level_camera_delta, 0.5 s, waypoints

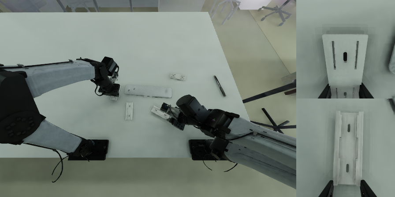R 119 521 94, -42 89 20, 45 1 89, 40. L -212 540 235, -1 100 -3, 99 1 -16, 40. Camera 558, 0 93 36, 100 0 0

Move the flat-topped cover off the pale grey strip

R526491536500552499460 L466462485503500499460
